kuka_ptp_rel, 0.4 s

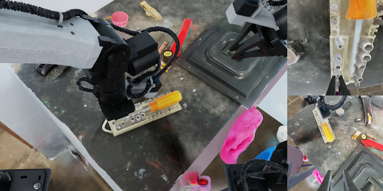R joints -3 84 70 -78 -40 -94, 242 -216 187, 0 64 -77, 100 -1 0, 20. L joints -57 103 66 -54 0 11, 168 54 45, -1 2 -100, -92 -38 0, 6. Camera -85 -1 569, 50 -3 -87, -3 -100 2

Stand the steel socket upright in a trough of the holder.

R: GRIP(18.9)
L: PTP_REL {A1 -0.23, A2 0.23, A3 0.68, A4 -0.82, A5 -0.60, A6 -0.04}
L: GRIP(20.9)
